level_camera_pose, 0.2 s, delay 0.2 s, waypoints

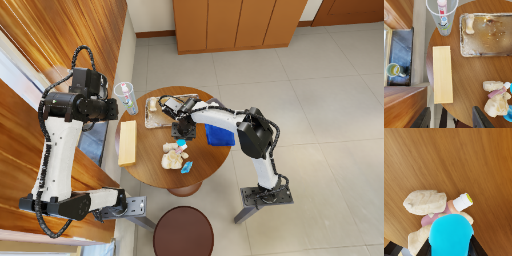R -69 804 447, -19 98 4, 98 19 2, 33. L -306 570 431, -5 84 54, 100 0 9, 43. Camera 900, -2 85 53, 100 3 0
R483701362481598504598519502033 L424642358495584554600500509043

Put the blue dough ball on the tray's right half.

R488700377486599505599514507029 L424642358495584555600500509044
